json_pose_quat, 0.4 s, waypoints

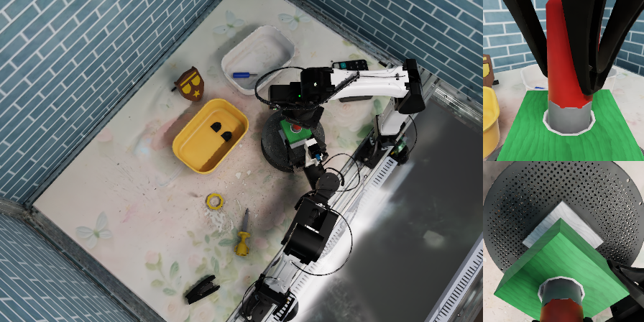R 225 -119 194, 1 2 -100, -96 -26 -1, 26. L 200 -102 137, 87 -50 1, -50 -87 1, 72. Camera 72 344 1417, 17 -21 -96, -79 -62 0
{"right": {"position": [0.225, -0.119, 0.194], "rotation": [0.012, -0.795, 0.607, 0.003], "gripper": 0.026}, "left": {"position": [0.200, -0.102, 0.137], "rotation": [0.185, 0.682, -0.178, 0.685], "gripper": 0.072}}

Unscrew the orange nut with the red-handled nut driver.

{"right": {"position": [0.226, -0.119, 0.182], "rotation": [-0.001, -0.952, 0.305, 0.000], "gripper": 0.000}, "left": {"rotation": [0.186, 0.682, -0.179, 0.685], "gripper": 0.031}}
